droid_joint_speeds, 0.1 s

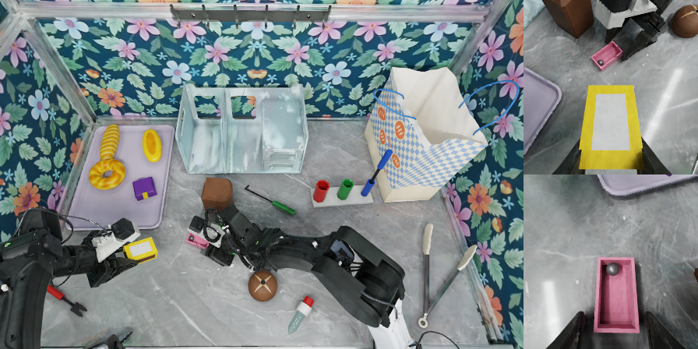R joints 52 121 69 8 -13 -13, 292 129 17, 24 68 -69, 95 -33 0, 58. L joints 25 67 50 -66 42 81, 218 290 141, 32 -55 -77, -86 -51 0, 43. Camera -5 -2 853, 53 -1 -85, 0 -100 1

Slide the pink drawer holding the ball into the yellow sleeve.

[0.00, 0.00, 0.00, 0.00, 0.00, 0.00, 0.41, 0.00, 0.00, 0.00, 0.00, 0.00, 0.00, 0.65]
